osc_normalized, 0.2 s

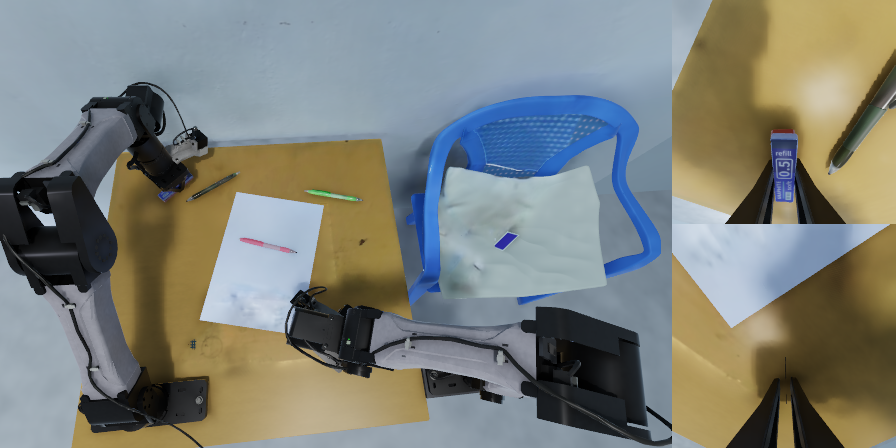R 91 -41 11, 10 9 -99, 72 -69 1, 13. L 458 301 12, 0 0 -100, -72 -70 0, 20. Camera 59 -4 729, 36 -8 -93, -9 -99 5

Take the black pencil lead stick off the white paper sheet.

[0.064, 0.033, 0.189, -0.016, 0.011, 0.042, 0.72, 0.000, 0.000, 0.000, 0.000, 0.000, 0.000, 0.62]
